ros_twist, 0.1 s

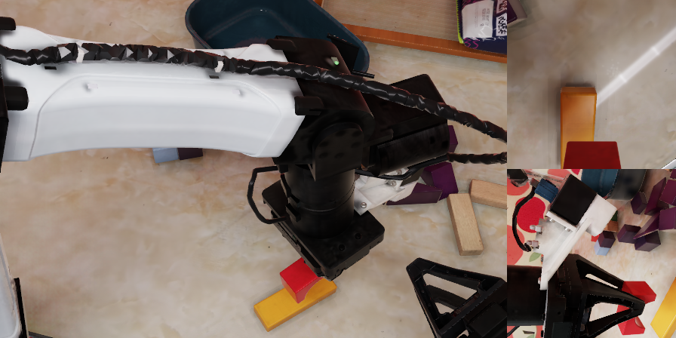R 122 -83 175, 67 68 -31, -4 -38 -92, 44. L 167 9 95, -2 -12 -99, -66 -74 10, 27. Camera -128 10 699, 53 13 -84, 24 -97 0

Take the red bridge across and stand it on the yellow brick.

right_twist: {linear: {x: 0.001, y: -0.078, z: 0.020}, angular: {x: 0.00, y: 0.12, z: 0.15}}
right_gripper: {position: 0.044}
left_twist: {linear: {x: -0.006, y: 0.001, z: -0.058}, angular: {x: 0.14, y: 0.00, z: -0.12}}
left_gripper: {position: 0.016}
